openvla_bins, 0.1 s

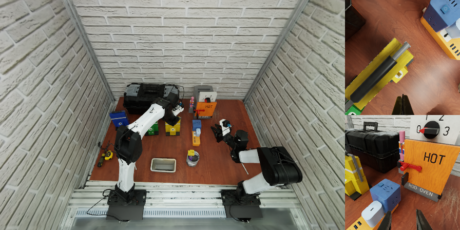R 268 76 885, -53 -56 63, 84 -43 33, 29. L 4 47 884, 23 40 89, 73 54 -43, 0. Camera 885, 1 -62 -78

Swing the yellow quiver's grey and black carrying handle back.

128 128 128 128 128 128 83 127 127 130 128 128 128 0
